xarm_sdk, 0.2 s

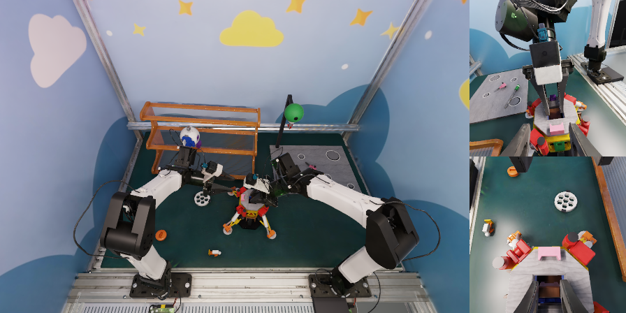R 267 -13 151, 7 70 -72, 99 -10 -1, 21. L 282 74 220, -12 -98 -14, -98 14 -12, 42. Camera -138 74 882, 64 -2 -77, 0 -100 2
right.set_servo_cartesian([267.3, -13.0, 151.4, -179.5, -44.3, 83.9])
right.set_gripper_position(194)
left.set_servo_cartesian([282.2, 74.5, 219.8, -138.3, -79.2, -139.2])
left.set_gripper_position(379)

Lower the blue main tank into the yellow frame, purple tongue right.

right.set_servo_cartesian([266.9, -13.2, 160.5, -180.1, -45.3, 84.4])
right.set_gripper_position(69)
left.set_servo_cartesian([277.0, 89.6, 192.8, -180.8, -76.6, -94.8])
left.set_gripper_position(385)
